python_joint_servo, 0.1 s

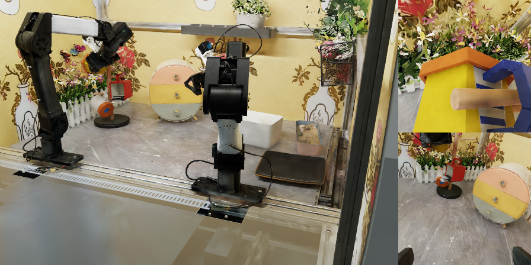R joints 13 46 32 -2 -48 -22, 235 -124 273, 46 87 -19, 88 -43 20, 94. L joints -16 83 75 -51 -53 -77, 353 348 268, 50 69 -52, 87 -37 34, 68. Camera -887 -568 528, 87 34 -34, 37 -93 0
right.servo_j([0.226, 0.797, 0.567, -0.043, -0.835, -0.391])
right.gripper.move(0.094)
left.servo_j([-0.279, 1.452, 1.304, -0.892, -0.923, -1.340])
left.gripper.move(0.068)

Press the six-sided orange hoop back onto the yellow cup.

left.servo_j([-0.279, 1.447, 1.284, -0.877, -0.923, -1.339])
left.gripper.move(0.057)
